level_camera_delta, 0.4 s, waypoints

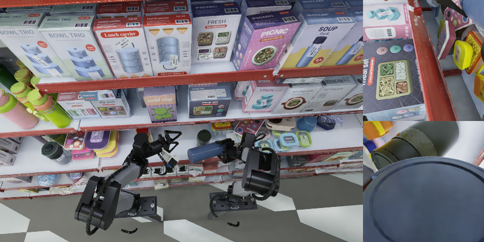R 178 976 390, -58 68 44, 13 62 -77, 74. L -33 825 381, 87 19 46, -17 98 -7, 93. Camera 1181, -2 87 50, 100 2 0

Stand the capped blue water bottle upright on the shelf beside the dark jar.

R462510514535485434480 L445479540502482501499
